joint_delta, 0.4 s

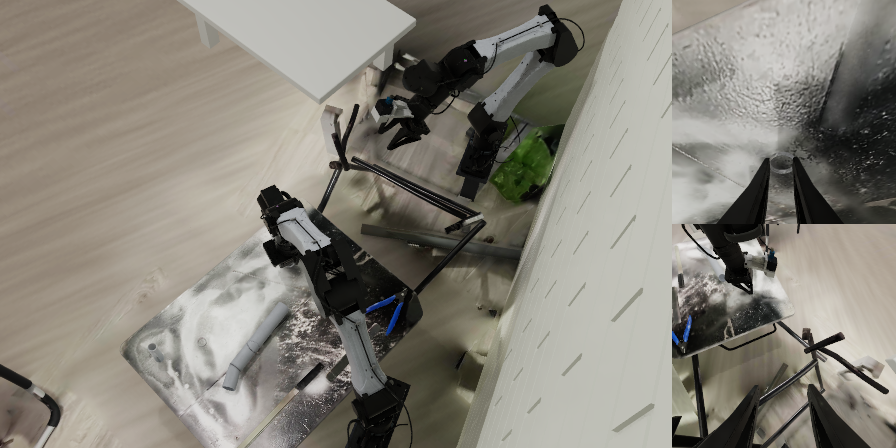R joints 46 58 51 -40 1 0, 209 -185 194, 49 49 -72, 71 -70 0, 49. L joints -39 126 95 -55 0 -1, 338 124 13, 7 -4 -100, -63 -78 -1, 25. Camera -65 780 1506, 19 -46 -87, -92 -39 0

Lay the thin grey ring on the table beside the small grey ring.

R500500500500500500501 L498484539435507503475
